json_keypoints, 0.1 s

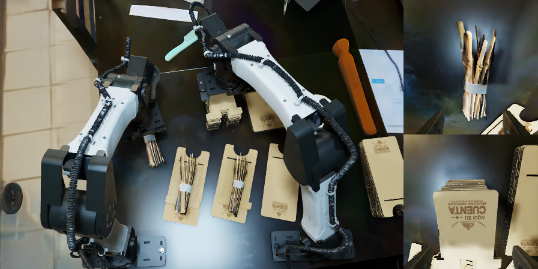R 377 -29 114, 9 1 -100, 16 -99 0, 84. L 291 177 73, 1 0 -100, 30 -95 0, 57. Camera -17 43 918, 33 -1 -94, -4 -100 0
{"right": {"points": [365.7, -30.1, 233.5, 368.5, 22.6, 113.9, 384.8, -80.0, 114.2]}, "left": {"points": [290.3, 177.1, 193.1, 303.0, 140.7, 73.1, 279.8, 214.0, 73.1]}}

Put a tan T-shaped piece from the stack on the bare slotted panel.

{"right": {"points": [365.7, -29.7, 233.4, 368.6, 22.6, 113.8, 384.9, -79.2, 114.1]}, "left": {"points": [290.2, 176.9, 192.9, 303.0, 140.3, 72.9, 279.4, 214.6, 73.0]}}
